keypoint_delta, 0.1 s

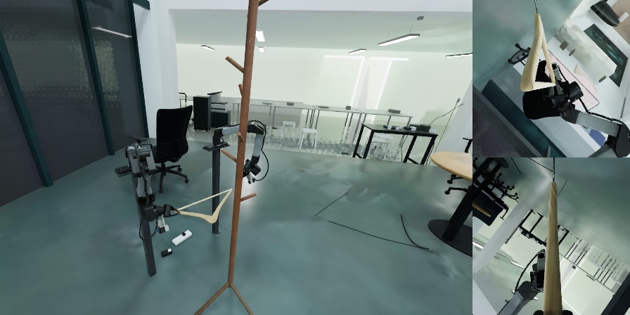R -298 749 940, 80 43 41, -59 60 54, 12. L 55 714 1313, -47 32 -83, 47 -70 -54, 59. Camera 1417, 2 38 92, 100 -5 0

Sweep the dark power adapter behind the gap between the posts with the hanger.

R502492498497493511513480499 L500500500502497498497503503
